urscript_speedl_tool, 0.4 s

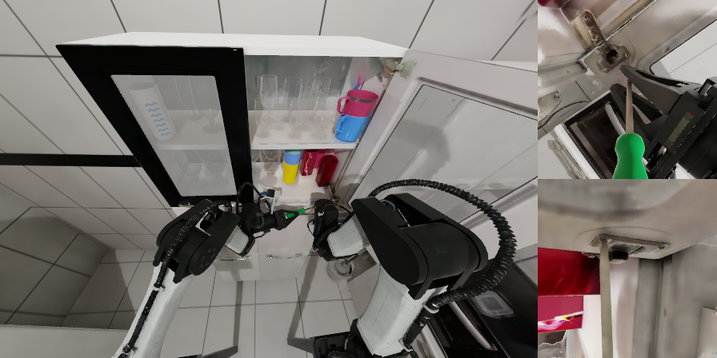R 236 542 383, 34 38 86, 12 89 -44, 21. L 108 536 336, 95 3 32, 22 -80 -57, 19. Camera 582, 1 72 70, 100 -2 0

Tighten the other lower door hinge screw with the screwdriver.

speedl(in_tool([-0.001, 0.000, 0.000, -0.01, 0.02, -0.01]), a=5) # right
rq_move(196) # right
speedl(in_tool([0.000, 0.000, 0.004, 0.01, 0.01, 1.45]), a=5) # left
rq_move(255) # left
